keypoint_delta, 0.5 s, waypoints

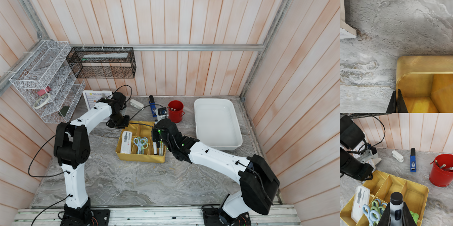R -61 654 467, -42 42 80, 91 19 37, 16. L -266 804 559, 2 98 19, 100 -1 -8, 3. Camera 878, 0 77 64, 100 0 0

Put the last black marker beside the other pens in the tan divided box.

R485500493513484513484480501 L500503497493502495502502494
